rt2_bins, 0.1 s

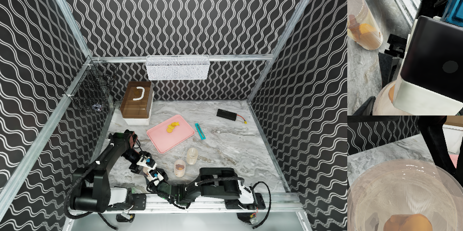R 137 188 66, 70 67 -25, 70 -72 0, 63. L 137 187 126, -28 -58 -77, -90 43 0, 65. Camera -120 53 893, 63 0 -78, -1 -100 -1

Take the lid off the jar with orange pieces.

0 130 128 129 128 128 126 119 128 128 128 128 128 128 90
